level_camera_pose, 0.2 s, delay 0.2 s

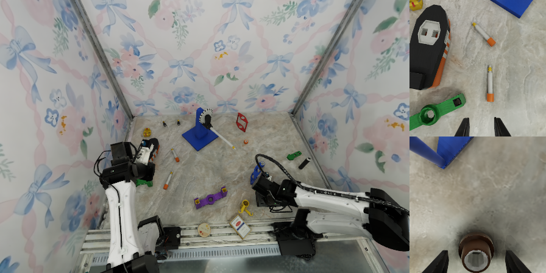R 289 830 271, 0 96 27, 100 -1 3, 55. L -227 646 341, 12 83 55, 98 -1 -19, 24. Camera 859, 1 78 62, 100 -1 0
R572708318500596527600499503055 L443661335512583555598499481024

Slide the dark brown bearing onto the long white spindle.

R573709317499597525600500503056
